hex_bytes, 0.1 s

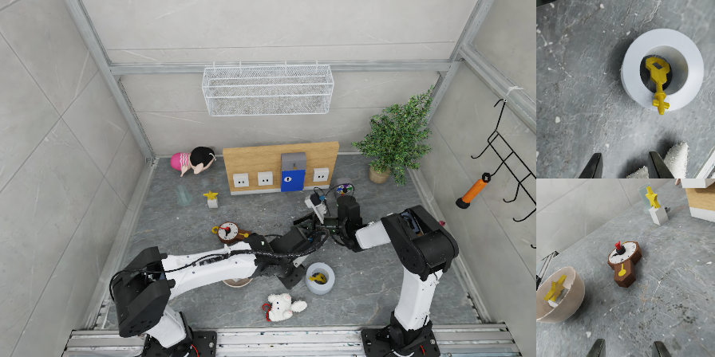R 80 796 463, -96 24 15, 25 48 84, 31. L 67 783 304, 38 90 20, 59 -7 -81, 35. Camera 879, -1 76 65, 100 1 0

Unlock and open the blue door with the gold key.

7EB80B8067EB7F680EAF380A8438007E9822886A11
